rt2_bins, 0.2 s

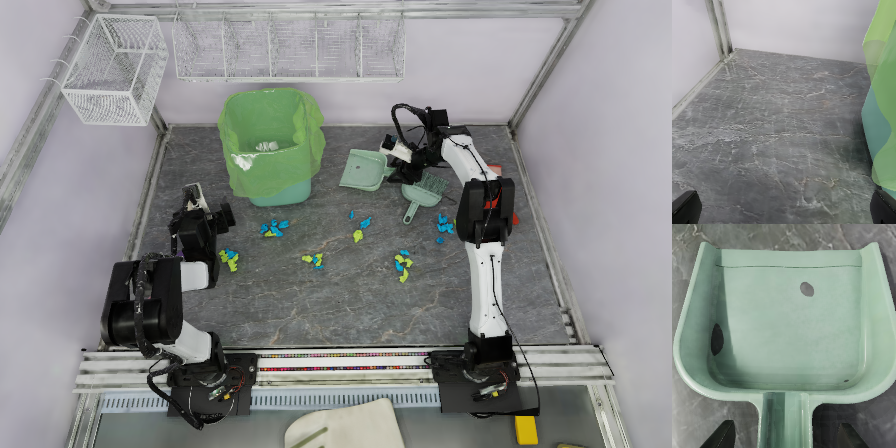R 536 -155 39, 17 62 -77, 96 -28 -1, 56. L 392 353 96, 92 19 -34, 21 -98 2, 90. Camera -124 31 935, 48 -2 -88, -2 -100 1

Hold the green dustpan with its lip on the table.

0 128 128 127 128 128 128 96 128 128 128 128 128 128 0
